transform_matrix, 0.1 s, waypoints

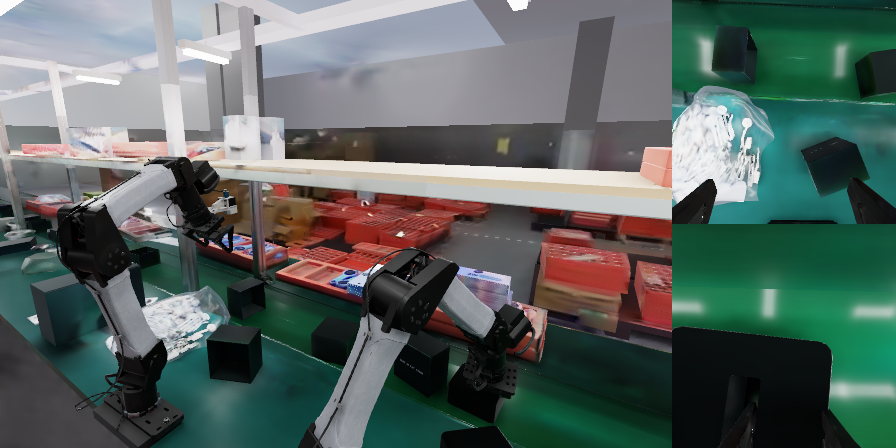R 451 -414 34, 50 -2 -86, -2 -100 1, 44. L 272 281 314, 46 2 -89, 1 -100 -2, 95. Camera -316 -467 593, 83 51 -24, 53 -85 0
right matrix: 0.865 -0.017 0.502 0.451 -0.011 -1.000 -0.015 -0.414 0.502 0.007 -0.865 0.034; gripper: 0.044
left matrix: 0.885 0.012 0.465 0.272 0.003 -1.000 0.020 0.281 0.465 -0.016 -0.885 0.314; gripper: 0.095

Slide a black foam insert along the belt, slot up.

right matrix: 0.871 0.003 0.490 0.448 -0.001 -1.000 0.008 -0.404 0.490 -0.008 -0.871 0.029; gripper: 0.043
